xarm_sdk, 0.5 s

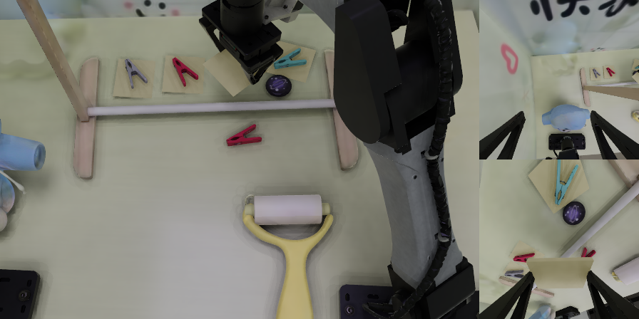R 350 -57 99, -2 5 -100, -75 -66 -2, 75. L 274 351 322, 49 0 -87, -1 -100 -1, 93. Camera -100 -87 703, 43 3 -90, 5 -100 -1
right.set_servo_cartesian([350.2, -56.8, 98.9, -178.9, 3.1, -48.5])
right.set_gripper_position(684)
left.set_servo_cartesian([274.1, 351.1, 321.8, -179.7, -29.4, -0.6])
left.set_gripper_position(850)

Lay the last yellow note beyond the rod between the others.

right.set_servo_cartesian([396.9, -53.2, 71.7, -180.5, 3.3, -75.7])
right.set_gripper_position(646)
left.set_servo_cartesian([274.2, 351.1, 321.9, -179.7, -29.5, -0.6])
